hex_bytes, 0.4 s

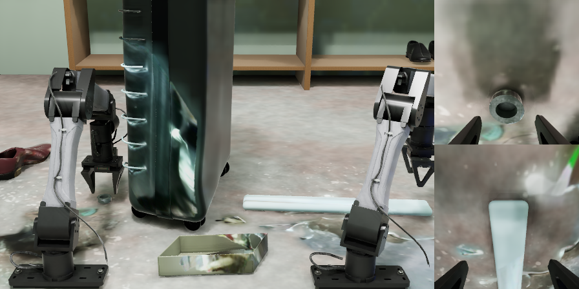R 532 557 1359, -1 100 -1, -9 -1 -100, 92. L -316 625 1420, 0 100 -2, 100 0 -6, 61. Camera 663, 0 33 94, 100 0 0

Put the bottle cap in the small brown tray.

800800800800800800000802802882800800800545
